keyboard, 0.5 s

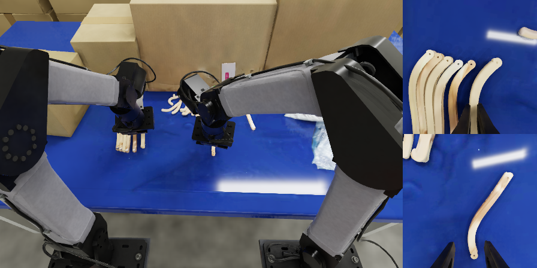R 33 522 373, 4 94 35, 98 3 -20, 37. L -185 535 425, -2 94 35, 99 -2 12, 9. Camera 562, 0 80 60, 100 1 0

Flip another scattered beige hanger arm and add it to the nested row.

R> a1 L> r1 w1 i1 x8
